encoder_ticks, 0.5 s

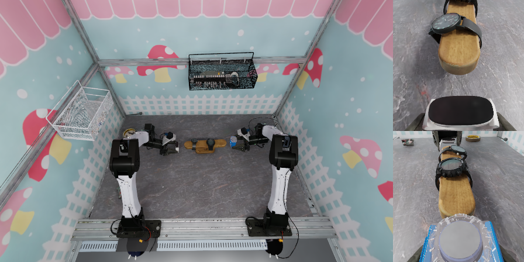R joints -6 137 102 -66 -72 -102, 439 -191 73, 4 95 -31, 100 -4 0, 65. L joints 0 125 84 -41 62 80, 418 159 59, 7 -88 -46, -100 -9 2, 64. Camera -112 34 888, 62 0 -78, -1 -100 0
1978,3611,3206,1301,1227,887,65,2046,3472,3007,1580,2756,2959,64

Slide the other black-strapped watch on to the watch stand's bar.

1978,3611,3206,1301,1227,887,53,2041,3470,3012,1606,2802,2936,51
